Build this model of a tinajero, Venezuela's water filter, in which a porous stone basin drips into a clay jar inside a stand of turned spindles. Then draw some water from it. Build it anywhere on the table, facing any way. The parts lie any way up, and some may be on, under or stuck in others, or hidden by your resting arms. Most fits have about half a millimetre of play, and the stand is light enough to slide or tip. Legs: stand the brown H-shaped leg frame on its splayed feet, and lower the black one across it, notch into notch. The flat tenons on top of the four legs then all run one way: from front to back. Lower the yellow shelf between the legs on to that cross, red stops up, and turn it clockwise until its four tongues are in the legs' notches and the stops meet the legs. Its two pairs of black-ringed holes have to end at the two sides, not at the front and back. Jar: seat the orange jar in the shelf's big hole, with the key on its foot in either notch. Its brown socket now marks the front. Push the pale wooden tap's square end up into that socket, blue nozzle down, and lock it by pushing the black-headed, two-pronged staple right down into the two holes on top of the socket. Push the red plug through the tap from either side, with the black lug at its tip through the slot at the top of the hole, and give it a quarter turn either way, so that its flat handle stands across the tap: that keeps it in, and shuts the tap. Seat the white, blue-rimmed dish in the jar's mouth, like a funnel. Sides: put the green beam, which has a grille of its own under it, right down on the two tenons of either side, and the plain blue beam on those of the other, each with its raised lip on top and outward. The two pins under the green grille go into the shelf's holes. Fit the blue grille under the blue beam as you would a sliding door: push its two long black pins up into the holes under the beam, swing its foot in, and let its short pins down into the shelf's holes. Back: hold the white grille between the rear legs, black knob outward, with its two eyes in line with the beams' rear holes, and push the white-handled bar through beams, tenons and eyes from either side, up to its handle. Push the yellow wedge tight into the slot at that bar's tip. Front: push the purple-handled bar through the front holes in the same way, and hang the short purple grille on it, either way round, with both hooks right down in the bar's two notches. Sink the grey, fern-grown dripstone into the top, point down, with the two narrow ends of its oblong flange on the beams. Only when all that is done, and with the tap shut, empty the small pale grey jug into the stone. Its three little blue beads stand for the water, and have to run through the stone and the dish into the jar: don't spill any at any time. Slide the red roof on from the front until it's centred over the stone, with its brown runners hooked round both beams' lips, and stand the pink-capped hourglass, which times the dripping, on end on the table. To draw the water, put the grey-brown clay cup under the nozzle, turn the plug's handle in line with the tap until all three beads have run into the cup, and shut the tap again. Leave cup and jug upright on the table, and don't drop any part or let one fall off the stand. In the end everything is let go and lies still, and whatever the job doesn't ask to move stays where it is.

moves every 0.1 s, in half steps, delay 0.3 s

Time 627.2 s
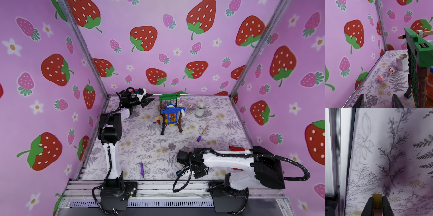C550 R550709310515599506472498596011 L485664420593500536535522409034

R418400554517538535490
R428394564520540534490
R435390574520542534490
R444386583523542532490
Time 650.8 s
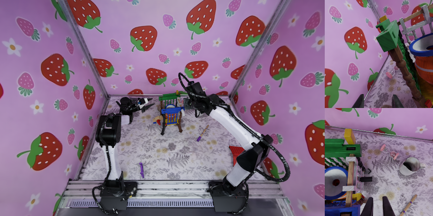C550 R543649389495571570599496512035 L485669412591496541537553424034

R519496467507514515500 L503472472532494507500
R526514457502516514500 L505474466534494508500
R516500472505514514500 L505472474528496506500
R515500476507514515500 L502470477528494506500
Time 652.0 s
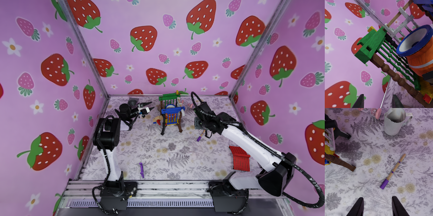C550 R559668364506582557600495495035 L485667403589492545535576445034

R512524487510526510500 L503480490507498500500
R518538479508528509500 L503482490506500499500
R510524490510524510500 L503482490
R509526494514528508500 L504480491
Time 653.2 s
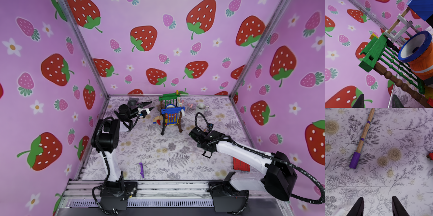C550 R571697346535582544590484459035 L485664401589489545535580450034

R464514553541524512500
R462518552534518510500
R463518547531514508500
R465508544527512510500
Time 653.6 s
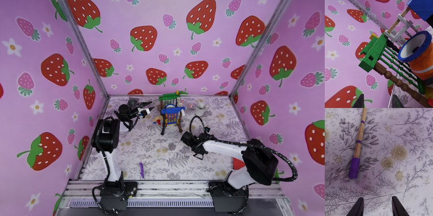C550 R567705350543576549582489445035 L485664401589489545535580450034

R469502542526510512500
R472500539524508511500
R474502538522506511500
R477504535518506509500
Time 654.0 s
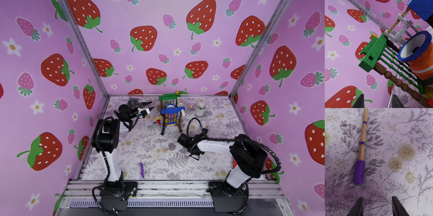C550 R566710353546573551580491440035 L485664401589489545535580450034

R480506535517506507500
R482506531517506507500
R483500530517504507500
R481494529517504507500
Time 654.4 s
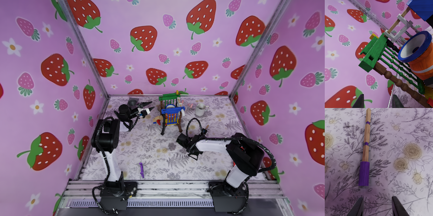C550 R565712354546572552579494439035 L485664401589489545535579450034

R485492527515504506500
R488494523514504505500
R486494522514504505500
R486494522514502505500
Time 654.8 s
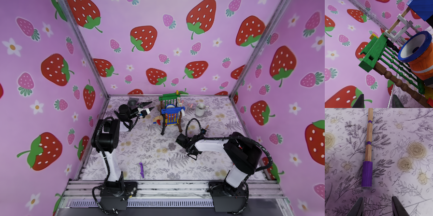C550 R564712355545572553579496439035 L485664401589489545535579450034

R489494519512502504500
R491492516509502504500
R493494510
R495496506
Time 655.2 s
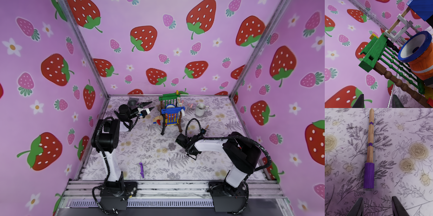C550 R563712357545570555579498438035 L485664401589489545535579450034

R496498502
hold
hold
hold
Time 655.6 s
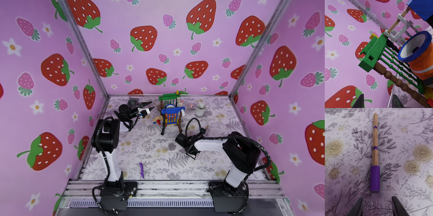C550 R562712358544569557578501438035 L485664401589489545535579450034

hold
R505506504
R507512510500500497500
R508518516
R511520518499500494500
R513520519
R513520519
R509514514
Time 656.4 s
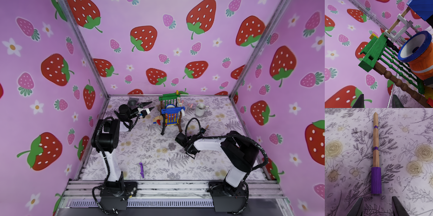C550 R563714360546569557577501436035 L485664401589489545535579450034

R509514512
R511514508
R515518506498496496500
R518520506496496495500
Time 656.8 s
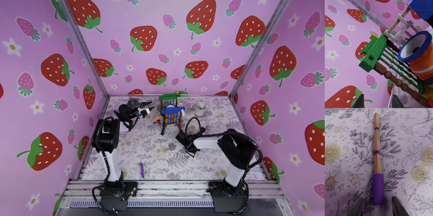C550 R564715363546568557577502436035 L485664401589489545535579450034

R518522503496496495500
R516520505496496495500
R513516502
R511512498
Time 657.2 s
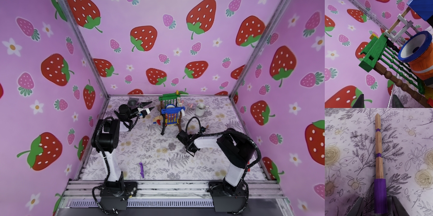C550 R565717364546568557577501436035 L485664401589489545535579450034

R509510494
R510510493495498496500
R510510493495498496500
R510510493495498496500
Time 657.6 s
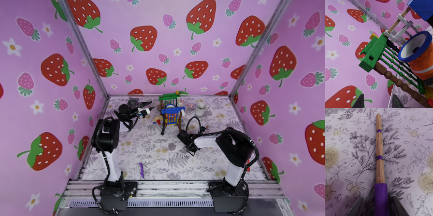C550 R565718365546568558577501437035 L485664401589489545535579450034

R510510493
R506506495
R502504497
R501504496
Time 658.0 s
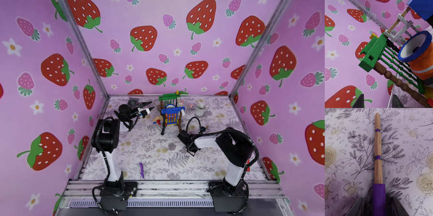C550 R567719365547568557578499437035 L485664401589489545535579450034

R501504496
R501504496
R500504497
R500504497
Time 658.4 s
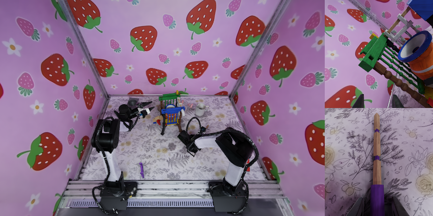C550 R567719365547567557578499437035 L485664401589489545535579450034

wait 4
R500502497499500502465
R498502499499500502465
R500502497497500500485
R501502496497500500486
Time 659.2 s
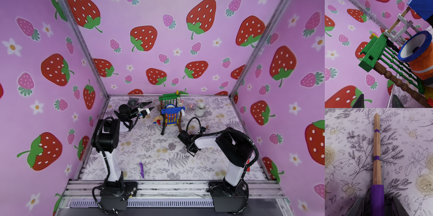C550 R566719365546567558578500437015 L485664401589489545535579450034

R501502496497500500486
R502502497
R501502496
R501502496
R501502496
R502502497
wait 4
R499484494
R497468490
R497448488500498500490
R492430491505498504490
R480412490508492506490
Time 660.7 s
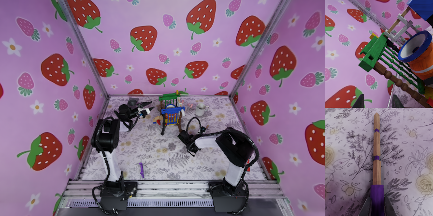C550 R567718364547568556578497437015 L485664401589489545535579450034

R468396489511488506490
R443384476510476510490
R427378464509466512490
R418380450507460515490
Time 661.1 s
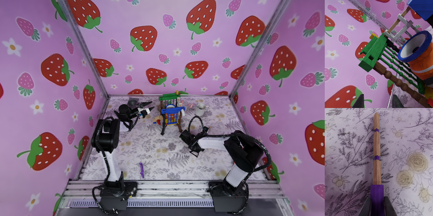C550 R568711358545573552580494440015 L485664401589489545535579450034

R415384443507458518490
R415392443506458522490
R416398446508458526490
R413404453512462531490
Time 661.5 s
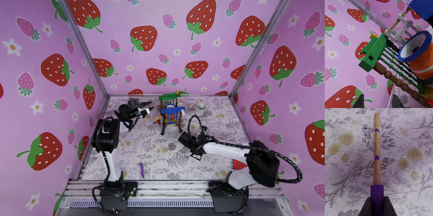C550 R557697348528577557590499457015 L485664401589489545535579450034

R409406458514464538490
R403406466518468543490
R399404472519470549490
R390400481520472554490
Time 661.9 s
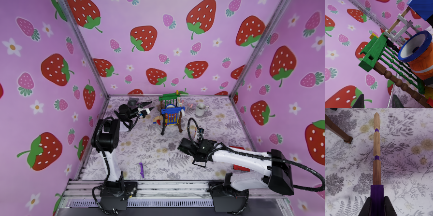C550 R546687337507580559597508478015 L485664401589489545535579450034

R385396487522476561490
R380392494523478567490
R378386500523482569490
R380380508524486572490
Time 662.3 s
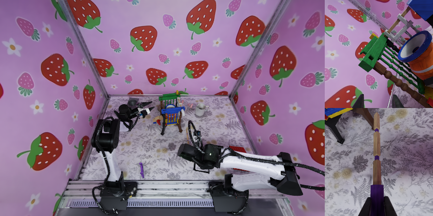C550 R536680330485580559597524493015 L485664401589489545535579450034

R383374513525488573490
R408386517524492562490
R423388523523496559490
R433392530523498557490
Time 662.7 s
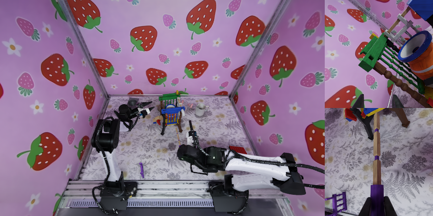C550 R523674329463572559590544502015 L485664401589489545535579450034

R446404532522500551490
R460416535521502545490
R471422533520504540490
R473422530520504537490
